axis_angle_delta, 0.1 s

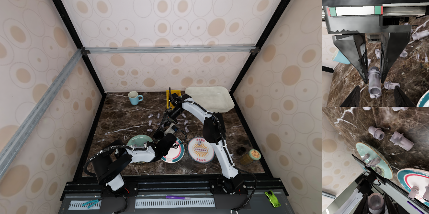R 349 57 112, -39 70 -60, -25 -71 -66, 22. L 317 58 118, 93 -2 -36, -27 -69 -67, 46. Camera -107 76 877, 62 -1 -78, -2 -100 0

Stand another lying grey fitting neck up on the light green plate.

right position: -0.1 0.0 0.4; rotation: 0.97 0.04 0.25 0.4; gripper: 1.5
left position: 0.2 0.0 0.4; rotation: -0.52 -0.67 0.53 1.9; gripper: 4.8
